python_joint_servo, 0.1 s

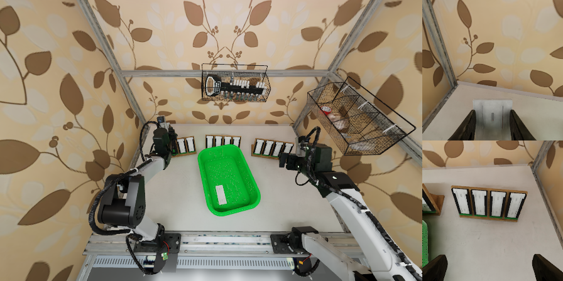R joints 4 58 54 -35 7 5, 318 -305 228, 78 -7 -63, -8 -100 1, 94. L joints -3 95 56 30 -15 -4, 508 318 233, 97 20 -15, 21 -98 1, 38. Camera -47 61 792, 63 1 -77, 1 -100 -1
right.servo_j([0.061, 1.007, 0.940, -0.607, 0.117, 0.086])
right.gripper.move(0.094)
left.servo_j([-0.057, 1.652, 0.973, 0.532, -0.257, -0.062])
left.gripper.move(0.038)

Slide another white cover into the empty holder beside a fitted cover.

left.servo_j([-0.051, 1.698, 0.951, 0.590, -0.246, -0.054])
left.gripper.move(0.033)
